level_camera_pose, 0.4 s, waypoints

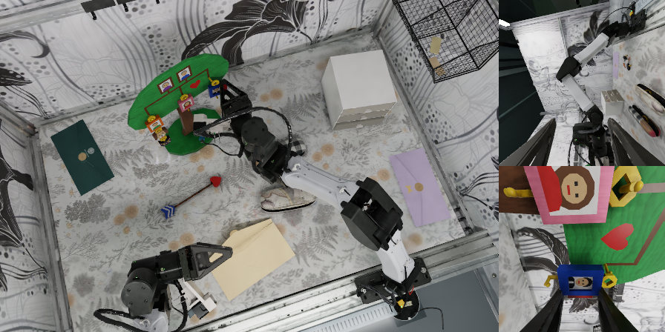R -60 865 453, -43 1 90, 4 -100 3, 45. L -51 834 55, 97 -2 23, -2 99 15, 70. Camera 1112, 0 96 28, 100 0 0
R485716363457501590504400503045 L487708264597498523498599515070

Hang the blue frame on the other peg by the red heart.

R485715363455500589504400502000 L487708264597498523498599515071
